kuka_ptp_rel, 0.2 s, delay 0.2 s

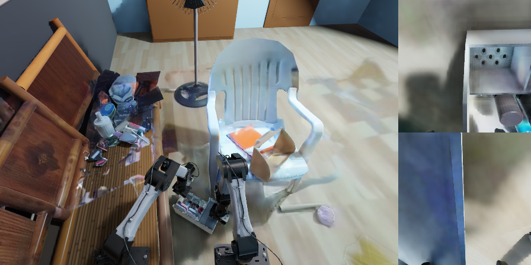R joints 8 147 45 0 -10 38, 191 -167 124, -22 15 -96, -52 -85 -1, 50. L joints -29 167 103 -33 0 2, 355 35 88, -11 6 -99, -52 -85 0, 45. Camera -109 -60 1222, 65 -1 -76, -2 -100 0

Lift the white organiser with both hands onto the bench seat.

R: PTP_REL {A1 0.03, A2 0.09, A3 -0.01, A4 0.05, A5 -0.09, A6 -0.39}
R: GRIP(49.2)
L: PTP_REL {A1 -0.04, A2 0.06, A3 0.17, A4 -0.11, A5 0.00, A6 -0.04}
L: GRIP(43.9)
